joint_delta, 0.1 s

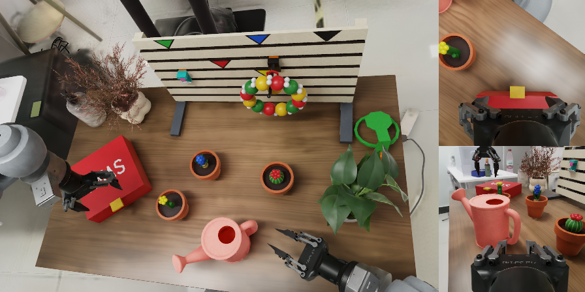R joints -60 13 -41 114 32 23 -7, 251 -101 73, 39 84 -37, 91 -42 0, 35. L joints 33 -8 21 -118 12 -17 82, 307 338 118, -7 -5 -100, -59 81 0, 102. Camera 162 -186 857, 36 28 -89, 11 -96 -26

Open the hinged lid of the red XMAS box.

R500500500500500500500501 L501501500499500500501497
